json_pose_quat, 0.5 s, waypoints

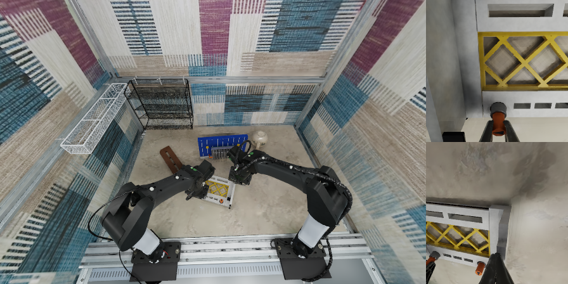R 279 -55 75, 7 20 -98, -30 -93 -21, 0. L 229 130 45, 7 -2 -100, -31 -95 0, 13. Camera -46 56 799, 63 -1 -77, -3 -100 -1
{"right": {"position": [0.279, -0.055, 0.075], "rotation": [0.104, -0.982, 0.154, -0.020], "gripper": 0.000}, "left": {"position": [0.229, 0.130, 0.045], "rotation": [0.004, 0.987, -0.158, 0.037], "gripper": 0.013}}

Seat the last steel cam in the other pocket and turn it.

{"right": {"position": [0.276, -0.057, 0.071], "rotation": [0.097, -0.982, 0.159, -0.016]}, "left": {"position": [0.231, 0.130, 0.037], "rotation": [-0.007, 0.986, -0.158, -0.059], "gripper": 0.000}}
